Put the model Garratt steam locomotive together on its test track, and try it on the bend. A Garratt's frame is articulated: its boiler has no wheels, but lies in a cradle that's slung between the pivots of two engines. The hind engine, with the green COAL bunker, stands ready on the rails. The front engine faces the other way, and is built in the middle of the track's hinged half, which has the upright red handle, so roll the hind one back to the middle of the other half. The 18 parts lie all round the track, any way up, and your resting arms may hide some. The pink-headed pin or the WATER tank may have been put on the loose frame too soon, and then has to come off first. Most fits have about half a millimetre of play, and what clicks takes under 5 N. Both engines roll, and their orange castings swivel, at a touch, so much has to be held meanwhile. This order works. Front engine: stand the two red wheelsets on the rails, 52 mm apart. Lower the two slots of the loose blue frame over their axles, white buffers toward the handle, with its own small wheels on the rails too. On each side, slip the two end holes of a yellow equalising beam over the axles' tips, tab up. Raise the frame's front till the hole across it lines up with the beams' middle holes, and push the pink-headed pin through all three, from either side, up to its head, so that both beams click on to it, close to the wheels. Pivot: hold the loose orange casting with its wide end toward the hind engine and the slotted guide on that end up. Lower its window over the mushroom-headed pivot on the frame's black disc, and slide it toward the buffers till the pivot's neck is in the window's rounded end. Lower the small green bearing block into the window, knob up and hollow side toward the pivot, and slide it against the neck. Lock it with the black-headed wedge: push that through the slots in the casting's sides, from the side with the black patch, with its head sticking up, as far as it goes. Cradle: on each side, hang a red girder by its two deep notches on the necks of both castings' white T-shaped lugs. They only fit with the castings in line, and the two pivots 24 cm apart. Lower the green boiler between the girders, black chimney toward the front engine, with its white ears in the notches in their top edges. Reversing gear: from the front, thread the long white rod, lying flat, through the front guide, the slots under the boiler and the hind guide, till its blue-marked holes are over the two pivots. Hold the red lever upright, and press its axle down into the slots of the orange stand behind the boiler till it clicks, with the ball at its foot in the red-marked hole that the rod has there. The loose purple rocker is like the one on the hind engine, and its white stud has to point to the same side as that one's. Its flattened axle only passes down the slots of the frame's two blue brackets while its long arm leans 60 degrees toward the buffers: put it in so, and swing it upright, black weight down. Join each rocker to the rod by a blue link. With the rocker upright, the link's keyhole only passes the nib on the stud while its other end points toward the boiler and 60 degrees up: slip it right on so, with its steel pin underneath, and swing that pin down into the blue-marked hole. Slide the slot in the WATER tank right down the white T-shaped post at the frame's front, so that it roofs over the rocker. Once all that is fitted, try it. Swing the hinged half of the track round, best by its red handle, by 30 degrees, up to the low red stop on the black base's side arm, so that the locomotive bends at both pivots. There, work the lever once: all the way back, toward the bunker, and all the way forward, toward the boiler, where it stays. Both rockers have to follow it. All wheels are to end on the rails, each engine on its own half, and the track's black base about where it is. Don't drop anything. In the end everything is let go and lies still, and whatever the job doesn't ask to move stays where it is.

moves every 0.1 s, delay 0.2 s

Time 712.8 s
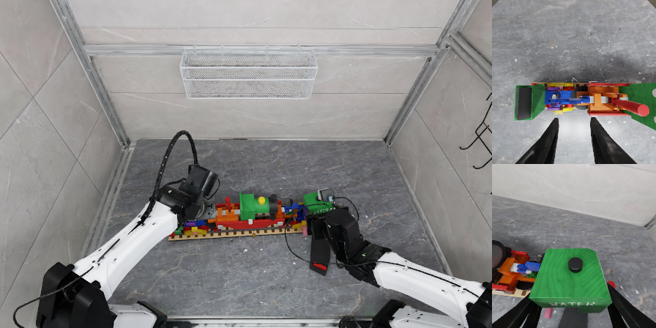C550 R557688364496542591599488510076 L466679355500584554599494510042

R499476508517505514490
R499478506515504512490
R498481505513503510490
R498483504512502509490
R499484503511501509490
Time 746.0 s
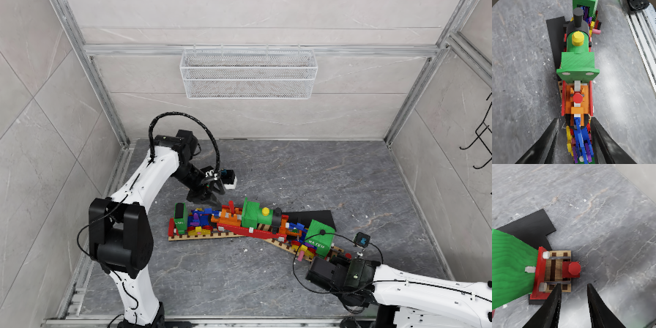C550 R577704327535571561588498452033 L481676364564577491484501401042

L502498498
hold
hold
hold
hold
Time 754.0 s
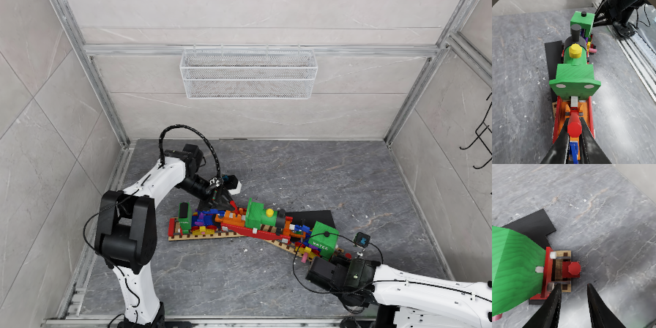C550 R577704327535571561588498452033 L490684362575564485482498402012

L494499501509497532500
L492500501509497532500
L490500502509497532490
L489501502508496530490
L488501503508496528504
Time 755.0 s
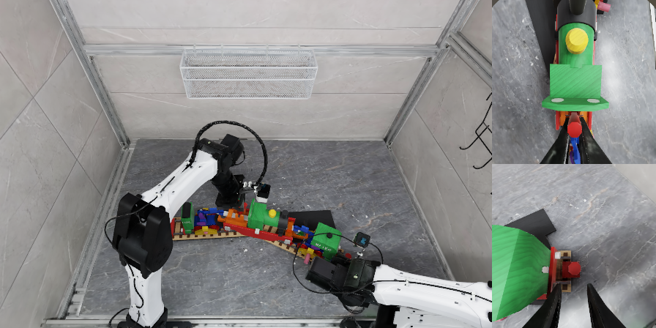C550 R577704327535571561588498452033 L497682361533594493481499402012

L484502503505497517500
L484501503504497513500
L484501504504498512490
L485501504504498512490
L485501503504498512504
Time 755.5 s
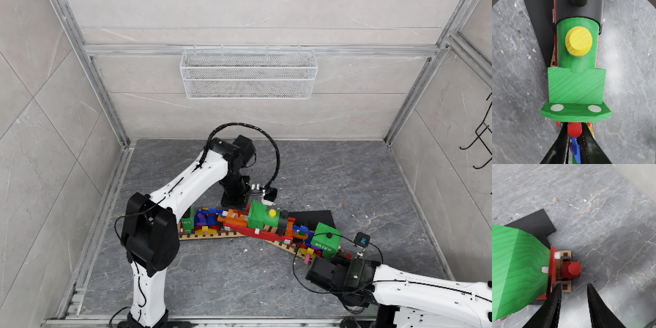C550 R577704327535571561588498452033 L498682361525597495483499402012

L484501504504498511500
L485501504504498510500
L486501504503499508490
L489500503503499506490
L493500502502500504504
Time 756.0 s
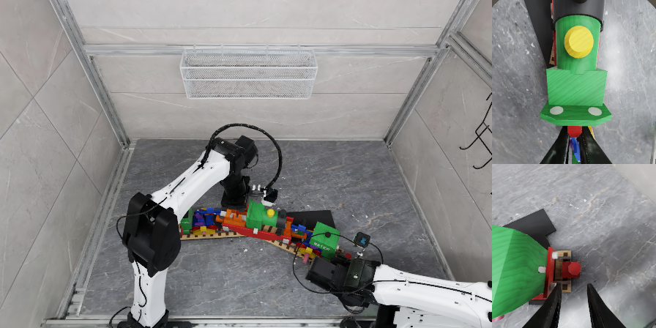C550 R577704327535571561588498452033 L496683361519598497484500401012

L493500502502500504500
L493500502502500504500
L494500502502500503490
L495500502502500503490
L497500502502500502504
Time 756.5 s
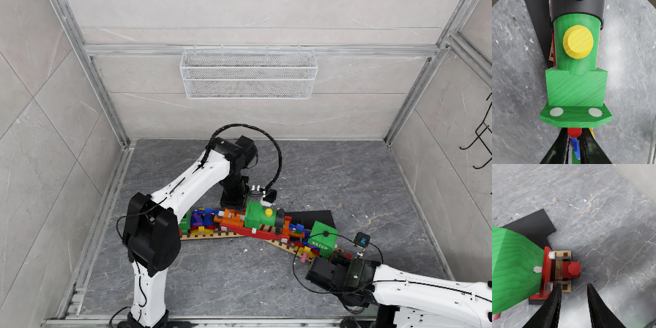C550 R577704327535571561588498452033 L495682361517598497484500401012

L497500502
L497500502
L498500502501500501490
hold
L501500501501500499504
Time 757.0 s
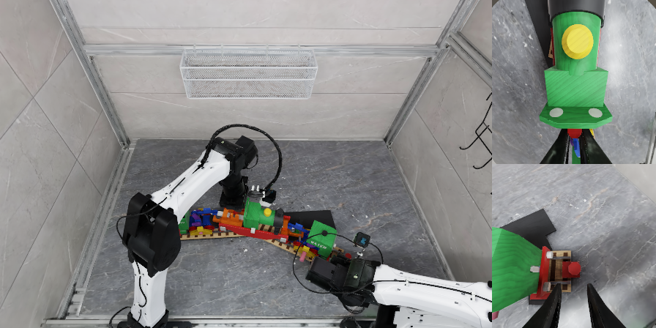C550 R577704327535571561588498452033 L494682361515599498485500401012

hold
hold
L501500501501501499490
L502500501
L502500501501501499504
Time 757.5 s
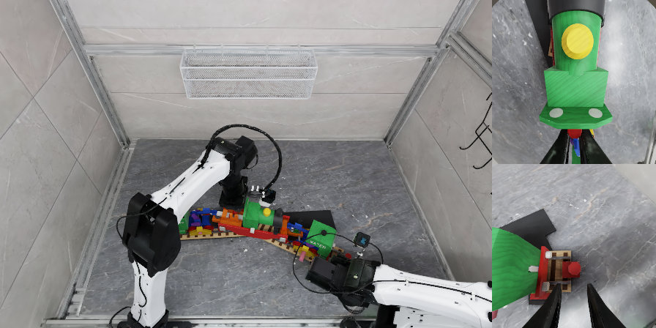C550 R577704327535571561588498452033 L494682361515599498485500401012

L503500501500501498500
L504500500499501497500
L504500500499501497490
L505500500499501497490
L505500500499502497504
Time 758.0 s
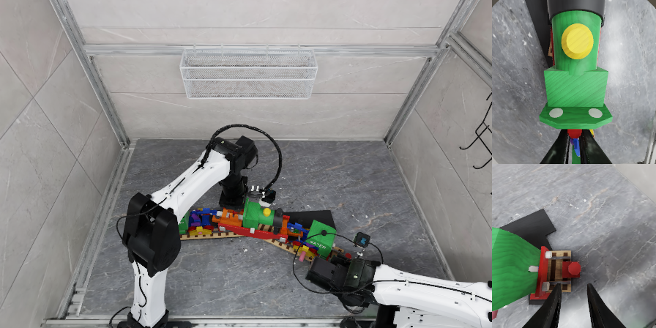C550 R577704327535571561588498452033 L494682361515599498485500401012

L505500500499502497500
L505500500499502497500
L505500500499501497490
L505500500499501497490
L505500500499501497504
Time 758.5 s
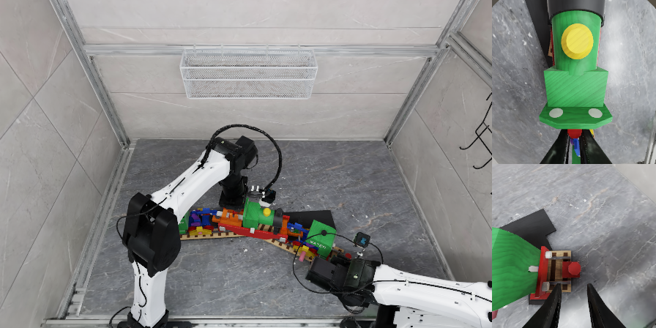C550 R577704327535571561588498452033 L494682361514599498485500401012

L505500499499501497500
L506500499
L505500500500501498490
L504500500
L504500501500500498504
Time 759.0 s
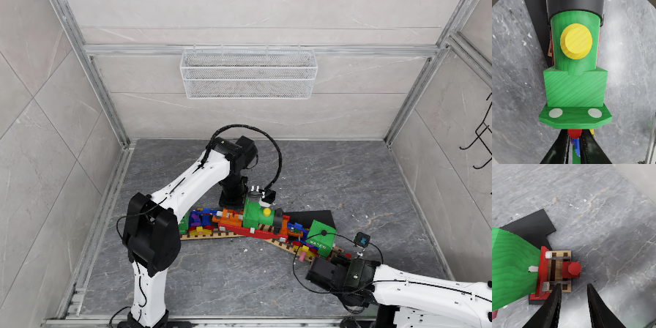C550 R577704327535571561588498452033 L494682361514599498484500401012

L503500501
L503500501
L503500500500501498490
L503500499
L503500499499500499504
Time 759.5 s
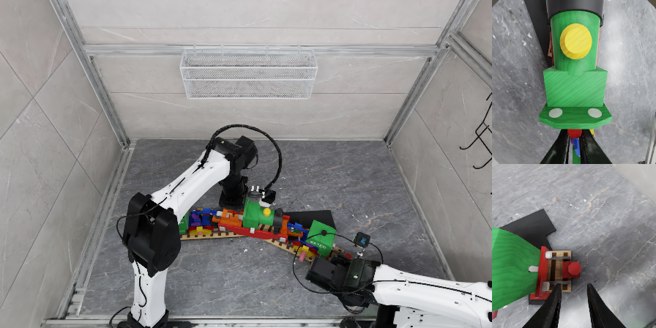C550 R577704327535571561588498452033 L494682361514599498484500401012

L503500499
hold
L502500500499500499490
hold
L501500500500500499517
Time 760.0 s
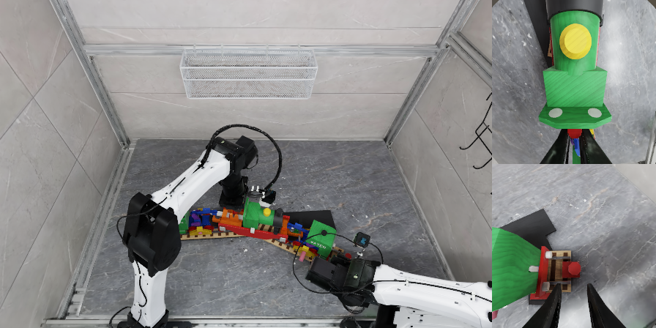C550 R577704327535571561588498452033 L494682361515599497484500401012

L501500500500500499516
L500500500500500499513
hold
L499498501
L499498501
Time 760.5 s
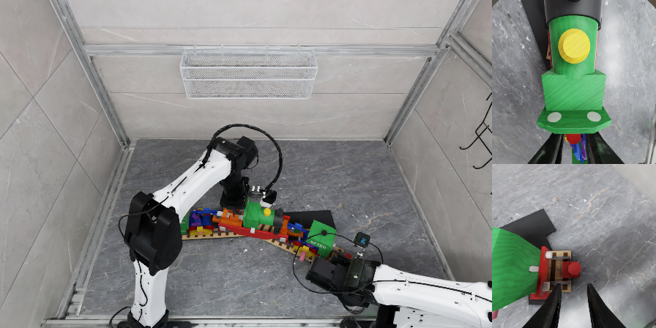C550 R577704327535571561588498452033 L495683361516599495483498401027

L499498501
L498498501
L498498500
L498497500
L498496500
L498496501
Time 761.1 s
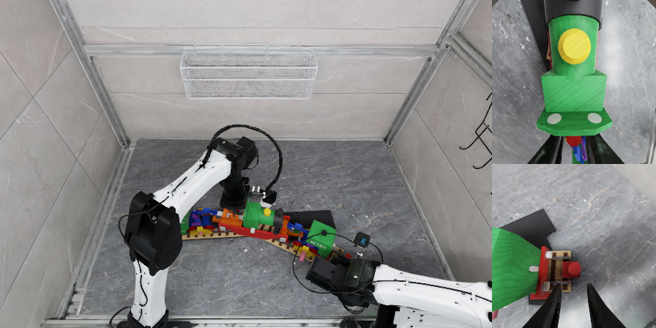C550 R577704327535571561588498452033 L495684361516599495483498401027

L499496501
L499496500
L499496500
L499497500
hold
hold
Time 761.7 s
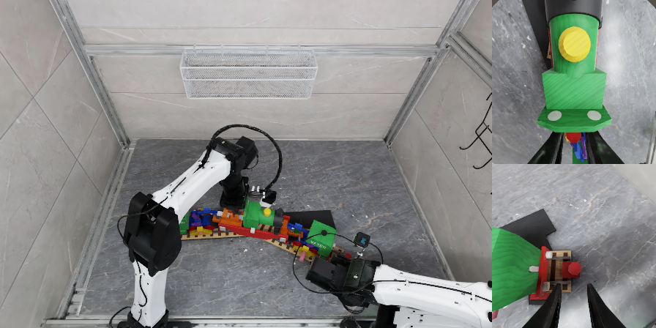C550 R577704327535571561588498452033 L495682361516599497483500401027

hold
L498498501
L496496501
L493491501
L490486502
L487480503
L487474504
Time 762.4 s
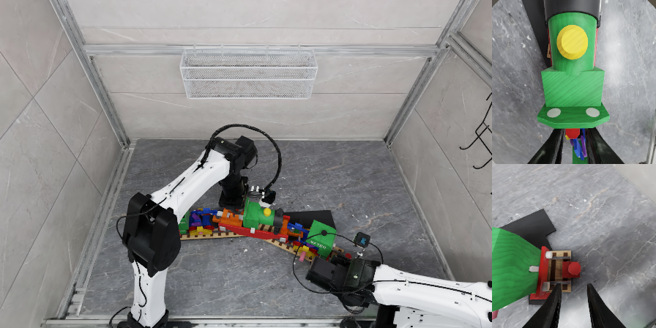C550 R577704327535571561588498452033 L493682360515599496483499401027

L489476502
L490479500
L492484499
L493486500
L496489500
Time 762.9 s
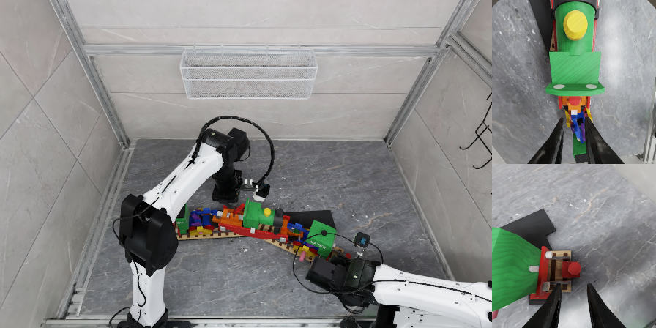C550 R577704327535571561588498452033 L489676362515599497483499401027

L498492500
L499494500
L499494501
L500494501
L500494501
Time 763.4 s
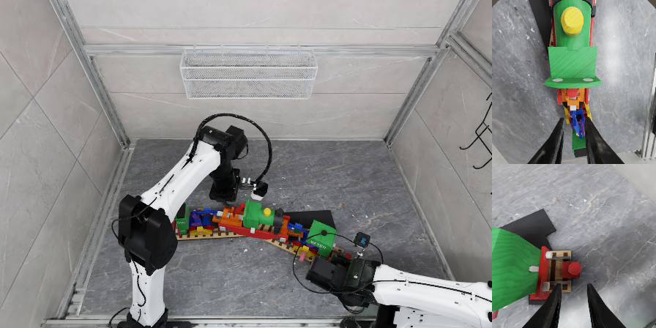C550 R577704327535571561588498452033 L488675362515599496483499401027

L500495501
L500497500
hold
hold
hold
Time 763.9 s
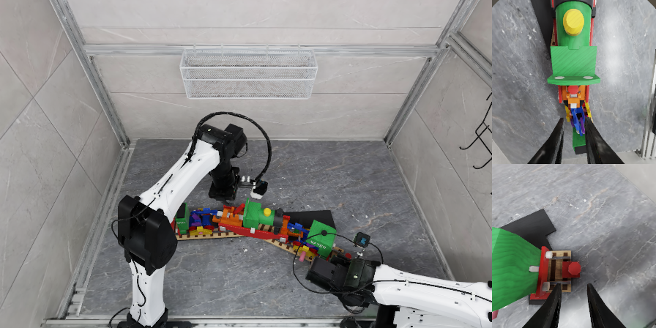C550 R577704327535571561588498452033 L488673362515599497483499401027

hold
R500496501499497500500 L500499499
R500493502498495500500 L499498498
R500484505496488500500 L494494494
R500478507494483500500 L490489490
R499473508491477500500 L487487486
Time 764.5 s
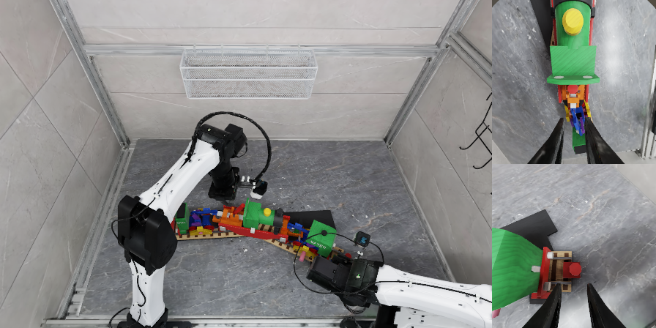C550 R577702328533571562589498455033 L488673362515599497483500401027

R497471507489472498500 L486488483
R495472506487469497500 L485492481
R492474506487466497500 L485495481496500502500
R490474506487465497500 L488499484496500502500
R488474505488464498500 L491502487496500502500
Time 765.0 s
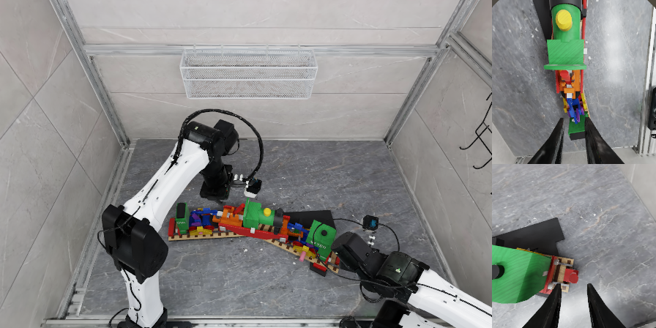C550 R580690333518576562597497475033 L483665357517599500483503401027

R486472505489463500500 L495505491496500502500
R486471506489463501500 L497507494497500501500
R485472505490463502500 L498508495497500501500
R484475504491465503500 L498508496
R483480502493469504500 L499507497
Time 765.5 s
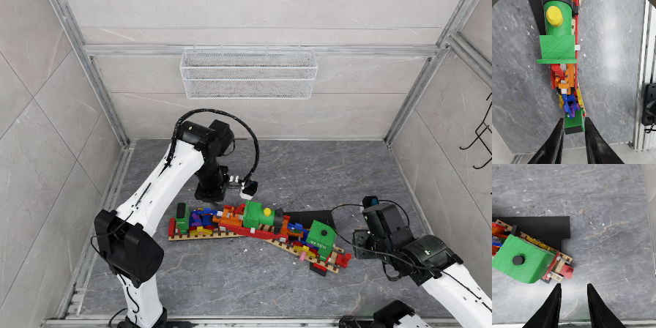C550 R581679336504585553599492507033 L481664355516599499484502401027

R484482501495473504500 L499505498
R485483500497477504500 L500503499
R487483501498481505500
R488484501499483505500
R489486501499485505500
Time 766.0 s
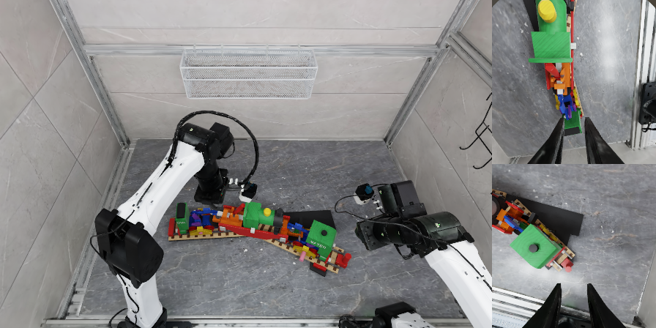C550 R579674337492590543594493532033 L481666354515599496484499401027

R489486502499486505500
R490486502499487505500
R490487502500489505500
R490490501501491505500
R490492500501493505500
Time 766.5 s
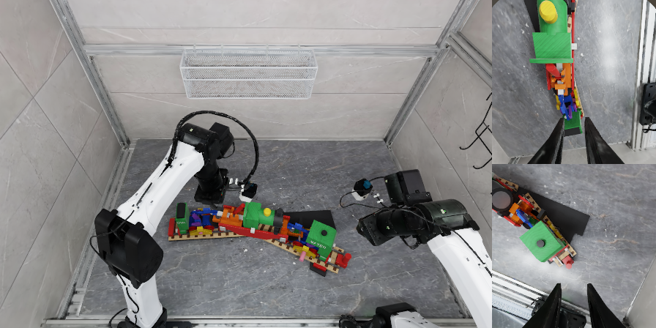C550 R579671337488592538590494543033 L481666354516599497484500401027

R490493501502495506500
R491493502502496506500
R491493503503496506500
R491493503502496505500
R492494503502497505500
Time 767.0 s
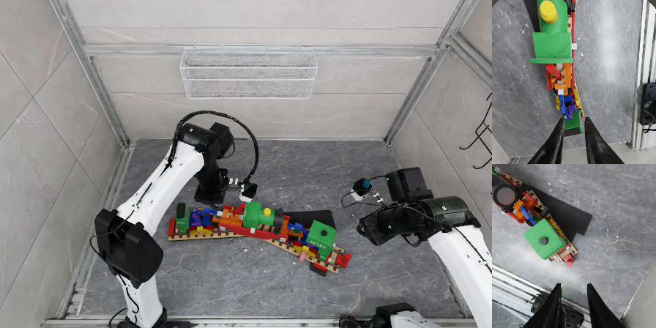C550 R578670337486592537589496546033 L481666354516599497484500401027

R494495503502498504500
R496498502
R498499502
R500499502
R500499502
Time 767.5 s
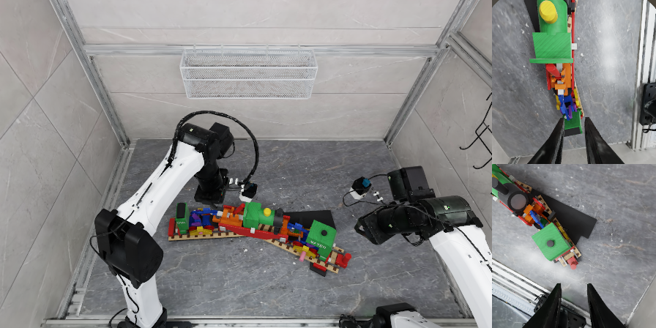C550 R576669337481591537588499548033 L481666354516599497484500401027

R501499502
R501500502
hold
hold
hold
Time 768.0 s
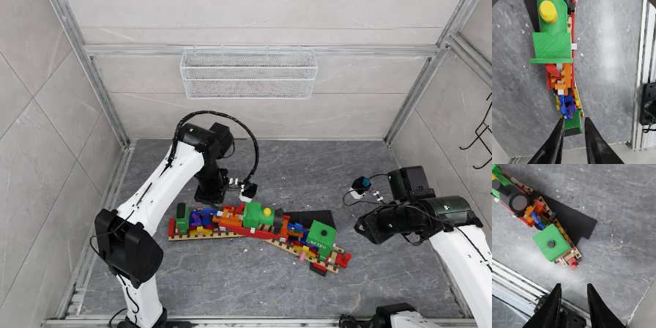C550 R576669337480591538588499548033 L481666354516599497484500401027

hold
hold
hold
hold
hold
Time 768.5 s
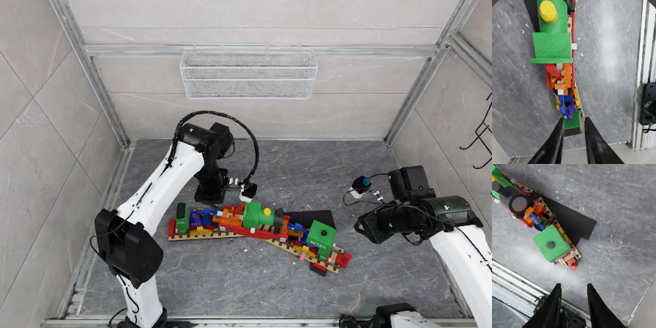C550 R576669338480590538588499548033 L481666354516599497484500401027

hold
hold
hold
hold
hold
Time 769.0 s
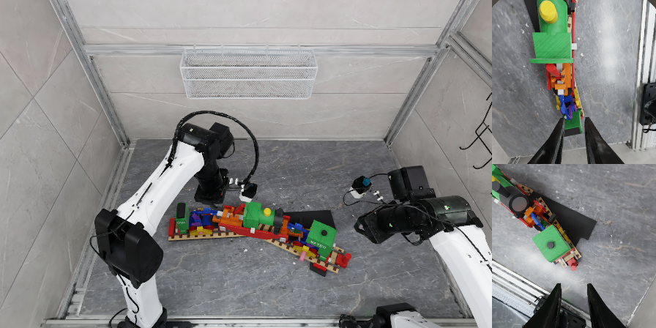C550 R576669338480590538588499548033 L481666354516599497484500401027

hold
hold
hold
hold
hold
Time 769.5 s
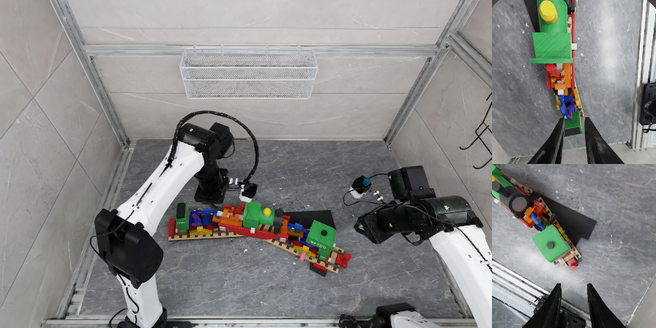C550 R576669338480590538588499548033 L481666354516599497484500401027

done
